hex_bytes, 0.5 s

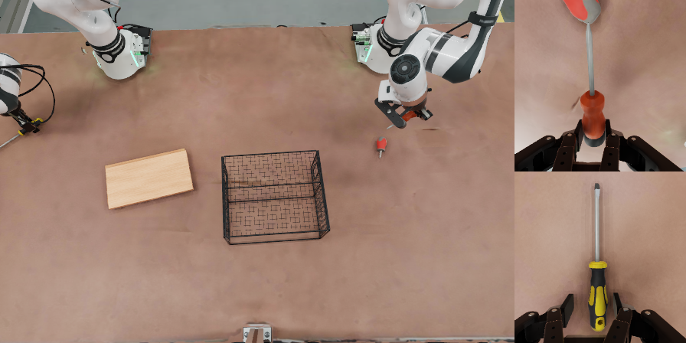R -862 1020 578, -4 100 -3, -67 0 74, 55. L 528 938 577, 49 85 19, -50 9 86, 31. Camera 1040, -2 93 36, 100 2 0

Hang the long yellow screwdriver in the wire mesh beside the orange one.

7FA7FA80E7FA8087FA7548977E254B98373D8A3FE6
